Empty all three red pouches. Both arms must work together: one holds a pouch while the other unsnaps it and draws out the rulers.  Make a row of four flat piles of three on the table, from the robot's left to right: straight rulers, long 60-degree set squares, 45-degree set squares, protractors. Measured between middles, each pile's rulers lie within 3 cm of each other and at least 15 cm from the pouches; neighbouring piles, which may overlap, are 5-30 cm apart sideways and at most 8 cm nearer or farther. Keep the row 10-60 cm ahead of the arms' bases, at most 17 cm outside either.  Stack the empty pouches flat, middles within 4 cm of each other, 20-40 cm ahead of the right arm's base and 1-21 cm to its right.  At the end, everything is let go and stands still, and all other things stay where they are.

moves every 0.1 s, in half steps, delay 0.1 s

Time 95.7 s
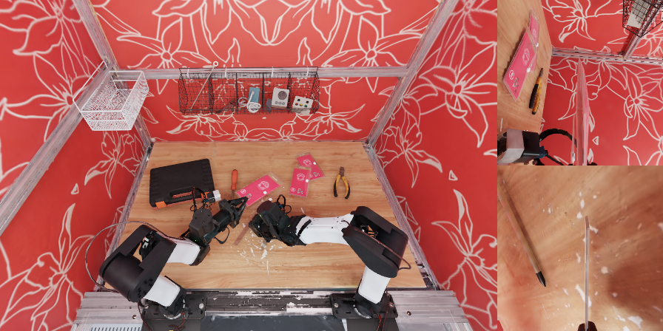C550 R498712350443572540559569458001 L495679360571504570497400508009

R498498503
R496496505
R498496503
R498496503
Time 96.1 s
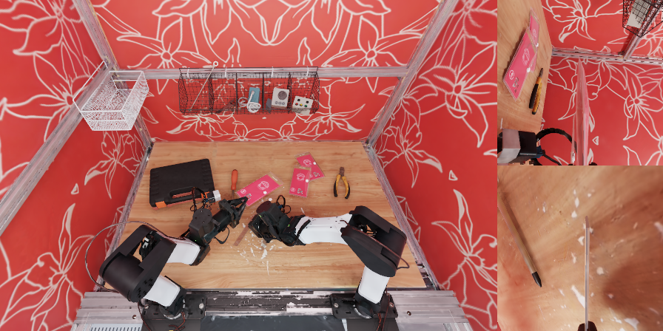C550 R498712350443572539559569458001 L495679360571504570497400508009

R499496502
R499496502
hold
hold
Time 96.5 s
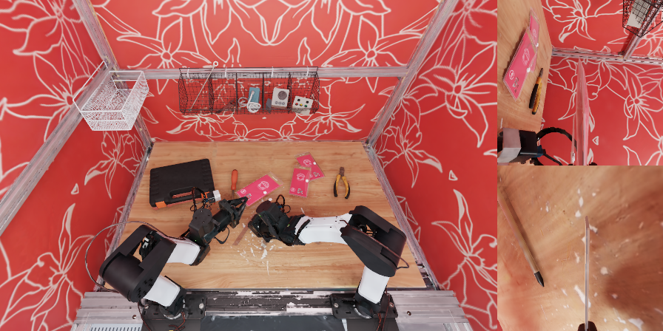C550 R498711350443572539559569459001 L495679360571504570497400508009

hold
R502500501500502500540
R502500501500502500540
R502500501500502500524
hold
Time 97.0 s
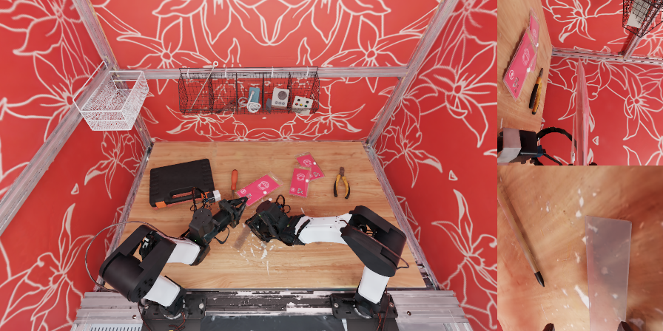C550 R498711350443572539559569458040 L495679360571504570497400508009

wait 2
R500498503
hold
R508488499505500504500
R518480493508502506500
R550462493515510514500
R580440493520516523500
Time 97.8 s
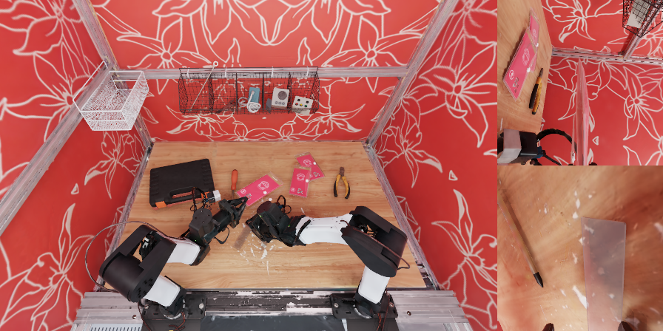C550 R500711349443572541558570458040 L495679360571504570497400508009

R621418506527530530500
R647406521534544535500
R629374522540544543500
R597344518547538548500
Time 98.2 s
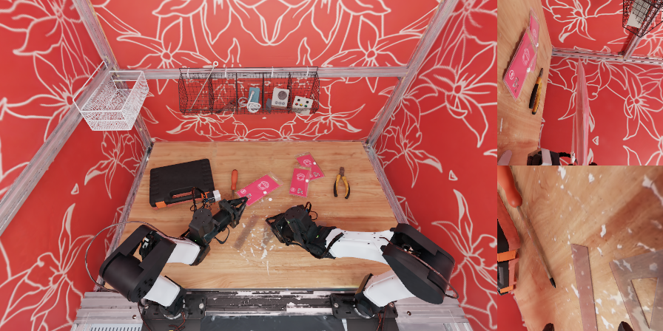C550 R523700349444557560540582459040 L495679360571504570497400508009

R538356536540526540500
R503392552528518529500
R484452558510512513500
R474472555505506506500
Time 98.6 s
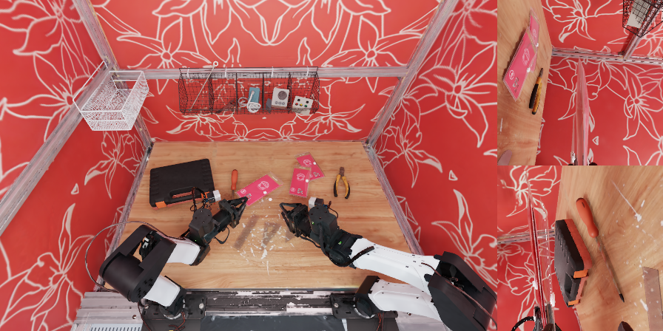C550 R526683355445538574522592469040 L495679360571504570497400508009

R481472536507504508500
R490476520507502508500
R497480508508500506500
R498480506506500505500
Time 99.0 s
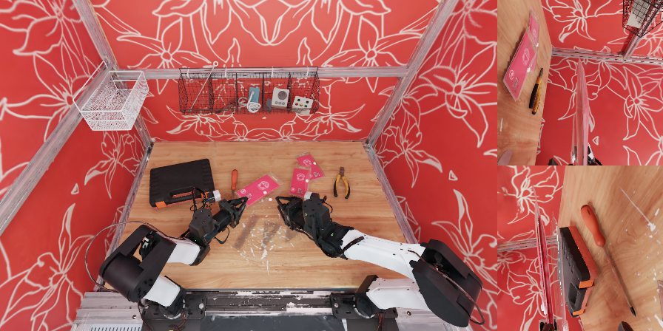C550 R524681359445538575521593469040 L495679360571504570497400508009

R498482506506500505500
R498482506506500505500
R498484506506500505500
R498486503
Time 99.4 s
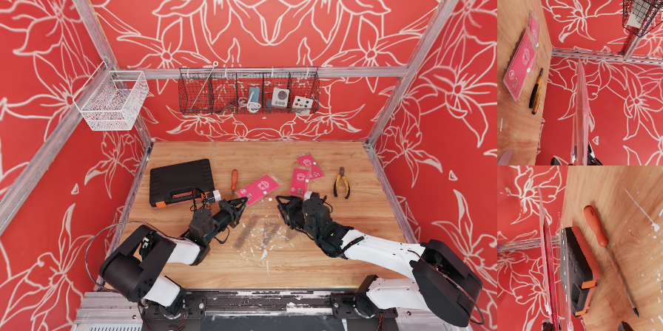C550 R524680359445536575520593470040 L495679360571504570497400508009

R499492502
hold
hold
hold
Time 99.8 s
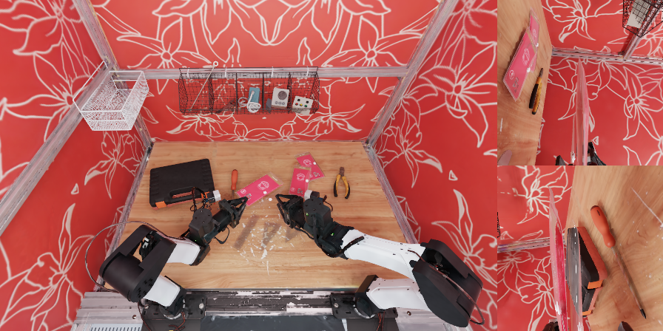C550 R524679359445534576518594471040 L495679360571504570497400508009

hold
R492500511500498500495
R482500524500498500495
R476502529500498500490
R476508525498498499490
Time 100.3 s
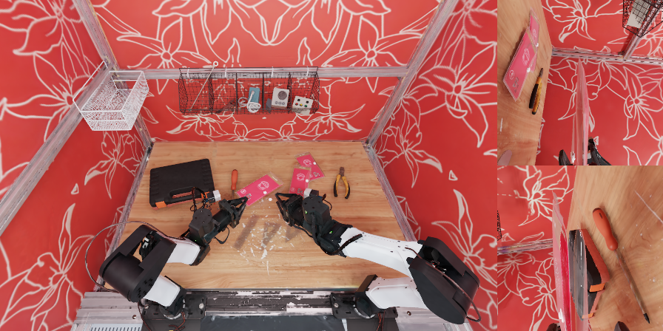C550 R522679363445534577518594471032 L495679360571504570497400508009

R484506511498498499490
R492504504500498500490
R494502501500498500490
R496504499500498500490
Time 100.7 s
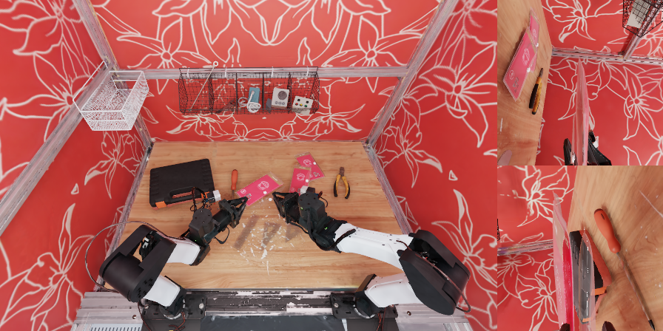C550 R521679364445534576518594471019 L495679360571504570497400508009

R496506499498498499492
R496506499498498499494
R496506499498498499495
R496502499500498500495
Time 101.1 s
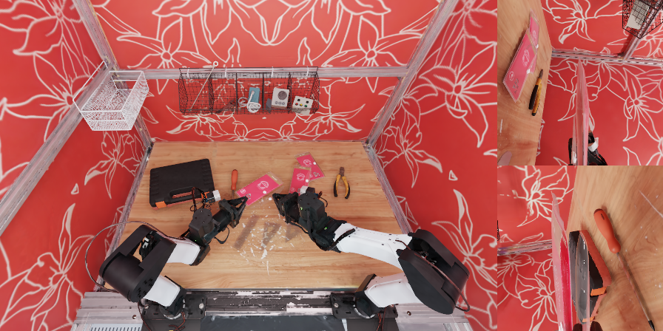C550 R521680364445535576519594471003 L495679361570504571497400508009

hold
hold
hold
R495498496500496500500 L501500498500500500540
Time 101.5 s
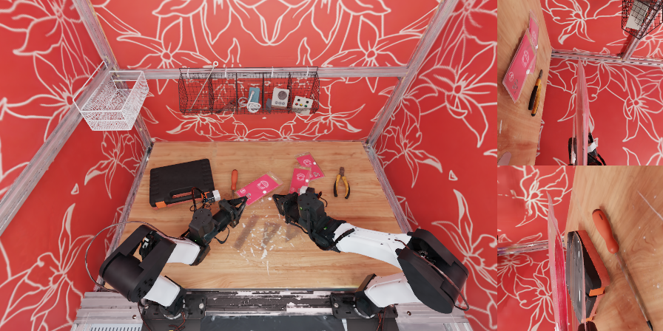C550 R521680364445535576519594471001 L495679361570503571497400508009

R492500494500492500500 L501500498500500500540
R509506494497492498500 L501502498499502502533
R528512499495494496500 L501506498499502502512
R575526496490502493500 L490508493498500503506
